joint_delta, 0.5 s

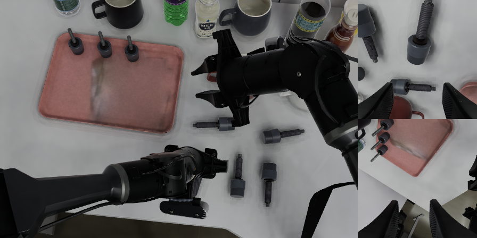R joints 26 96 -91 28 65 82, 324 -29 290, 18 59 -78, -84 -32 -44, 29. L joints -62 106 -67 29 37 96, 249 -33 93, 38 -20 -90, 4 98 -20, 49. Camera 21 -26 950, 34 4 -94, 12 -99 0

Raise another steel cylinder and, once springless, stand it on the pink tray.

R500500500500500500501 L449586465582542514501
